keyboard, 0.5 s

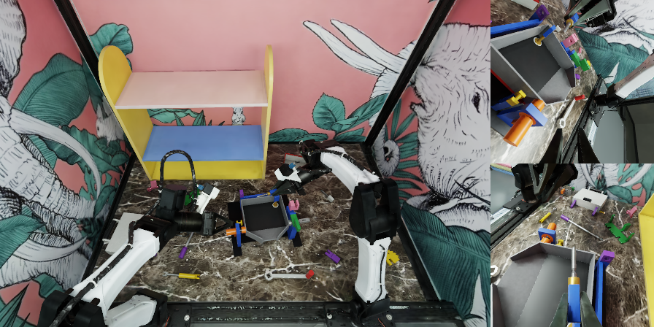R 97 694 453, -85 45 -28, -34 -7 94, 10. L -56 687 335, 90 40 16, 43 -77 -47, 14. Camera 878, 0 77 64, 100 0 0

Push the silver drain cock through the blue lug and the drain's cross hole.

R> d58 f12 w36 k1 e6 l3 x10 L> a35 w23 i5 q8 j8 x1
